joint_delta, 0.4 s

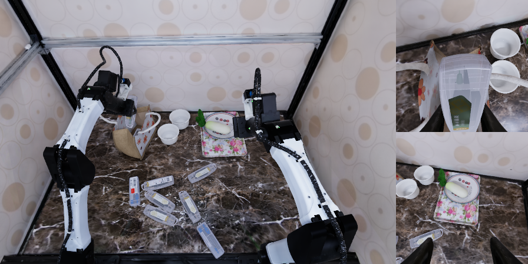R joints 10 81 86 -46 1 0, 393 -236 303, 74 12 -66, 17 -99 1, 71. L joints -7 130 137 -62 8 5, 556 222 214, 54 -19 -82, -25 -97 6, 42. Camera -137 -69 882, 65 0 -76, -1 -100 0

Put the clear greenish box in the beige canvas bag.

R500500500500500500501 L503410193783519505473
